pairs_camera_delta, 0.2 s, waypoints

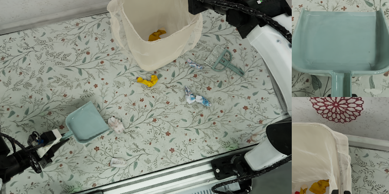R 128 -308 540, -39 -56 73, 89 -42 15, 3. L -279 141 631, 59 -31 74, 59 80 -13, 16. Camera 741, 1 -21 -98

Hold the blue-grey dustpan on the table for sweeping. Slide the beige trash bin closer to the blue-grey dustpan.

R: position x=+1 y=+0 z=-21 rotation rx=+2.1 ry=-0.9 rz=+0.2 grip=-3 | L: position x=+10 y=+52 z=-3 rotation rx=-2.9 ry=+0.8 rz=+1.7 grip=-16
